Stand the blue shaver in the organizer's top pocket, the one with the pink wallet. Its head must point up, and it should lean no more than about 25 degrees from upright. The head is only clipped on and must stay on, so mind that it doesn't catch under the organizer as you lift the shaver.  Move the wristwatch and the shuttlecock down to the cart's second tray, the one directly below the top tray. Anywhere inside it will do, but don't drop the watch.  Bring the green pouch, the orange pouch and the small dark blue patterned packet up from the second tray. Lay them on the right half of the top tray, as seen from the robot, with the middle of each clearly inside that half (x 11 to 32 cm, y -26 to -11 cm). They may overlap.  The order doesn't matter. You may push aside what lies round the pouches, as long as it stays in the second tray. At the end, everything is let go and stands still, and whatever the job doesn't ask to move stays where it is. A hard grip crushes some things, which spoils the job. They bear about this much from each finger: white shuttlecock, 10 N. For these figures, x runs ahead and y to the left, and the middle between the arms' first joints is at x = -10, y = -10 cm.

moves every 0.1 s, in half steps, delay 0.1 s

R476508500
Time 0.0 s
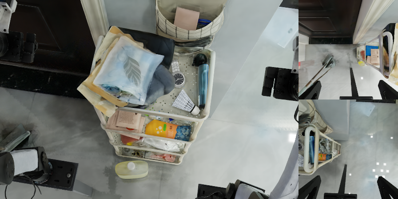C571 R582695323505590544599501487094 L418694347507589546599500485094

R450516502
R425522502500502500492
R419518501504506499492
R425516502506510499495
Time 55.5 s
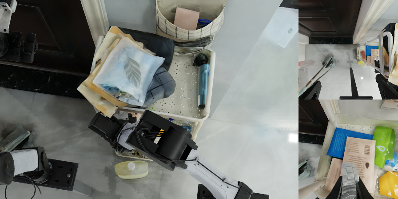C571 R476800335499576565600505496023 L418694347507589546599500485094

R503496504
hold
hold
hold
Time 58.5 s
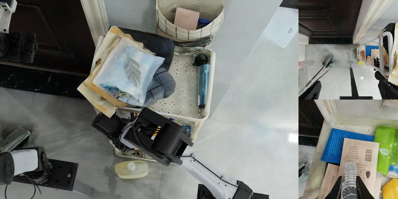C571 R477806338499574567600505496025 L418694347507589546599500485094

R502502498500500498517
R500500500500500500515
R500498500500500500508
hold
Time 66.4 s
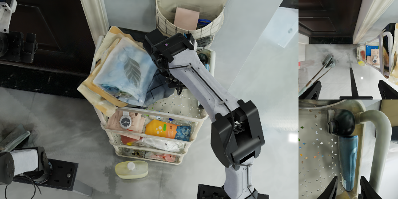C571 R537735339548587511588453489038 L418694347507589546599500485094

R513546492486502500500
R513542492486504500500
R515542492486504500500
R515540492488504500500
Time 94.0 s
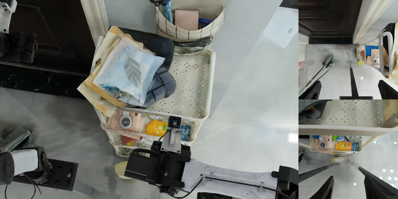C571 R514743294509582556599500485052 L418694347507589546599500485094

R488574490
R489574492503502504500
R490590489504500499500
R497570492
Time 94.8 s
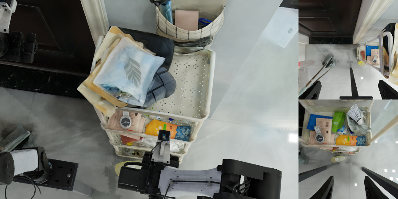C571 R509767292509582557599500484052 L418694347507589546599500485094

R491560518508500499492
R483556531510500500492
R480570542512500496489
R487552536510500496493
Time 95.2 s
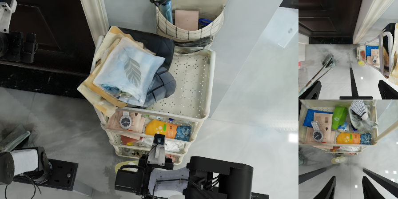C571 R506778293510581558599500484043 L418694347507589546599500485094

R475538548510498500484
R467530562512496500484
R465540574514496496486
R481532558511496492494
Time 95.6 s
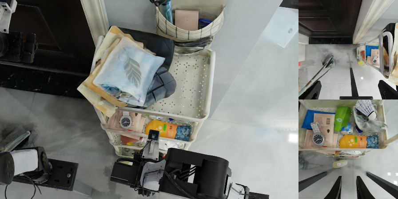C571 R501786300509579561599502483024 L418694347507589546599500485094

R483530557511494492486
R484530563511494492487
R480538576511494492493
R489532560509496491500
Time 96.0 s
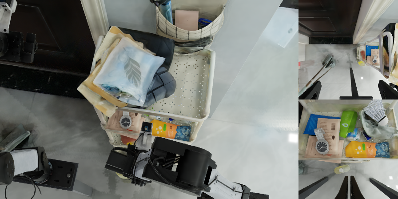C571 R496792309509576564599502484005 L418694347507589546599500485094

R493530562509492491495
R496530567511490492500
R498538579511490490500
R504532564509492491500
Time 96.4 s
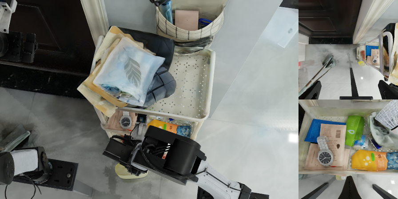C571 R493798319508574567599502485000 L418694347507589546599500485094

R498528563509488493500
R497526561509488493500
R497530561507488493500
R502528554505490493500
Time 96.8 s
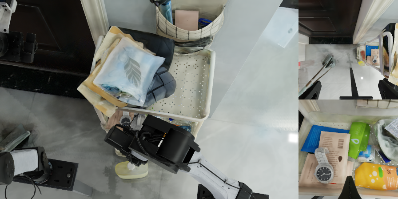C571 R492803329507571570599502489000 L418694347507589546599500485094

R503524542503490493500
R502518524501490496500
R501518518499492496500
R502518516499492496500
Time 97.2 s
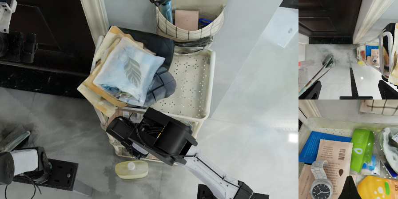C571 R492805336506568573600501491000 L418694347507589546599500485094

R505522517497494496500
R506522515497494496500
R506522513497494496500
R506522513497494496500
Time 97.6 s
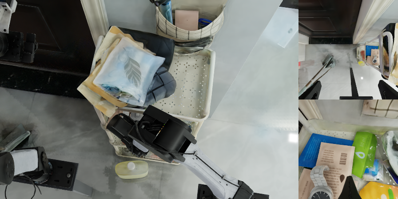C571 R491806339505567574600501493000 L418694347507589546599500485094

R506522511497494496500
R507518507497496496500
R507516503495496497500
R508514499495496497500
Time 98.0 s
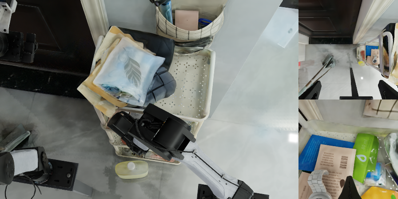C571 R491807341505567574600500494000 L418694347507589546599500485094

R508514499495496497500
R510514496495496497500
R510514496495498497500
R510514496
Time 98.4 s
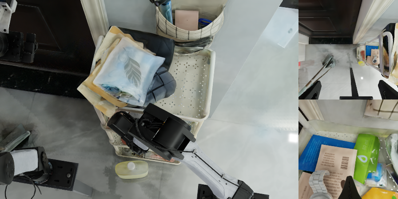C571 R490807341504567574600500494000 L418694347507589546599500485094

R509510495
R506506497
R504502497
R504502497
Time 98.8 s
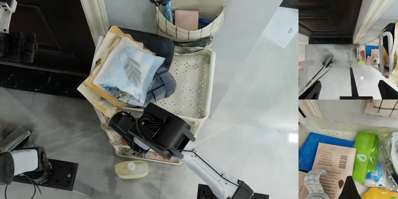C571 R491809341504568573600499495000 L418694347507589546599500485094

R504502497
R504502497
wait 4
R498516502496500501504
R495530507492498501500
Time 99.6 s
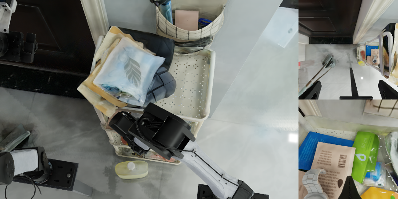C571 R492809341504568573600499495000 L418694347507589546599500485094

R493532507490498502500
R491528507492498503500
R488522504492498501500
R490520502492496501500
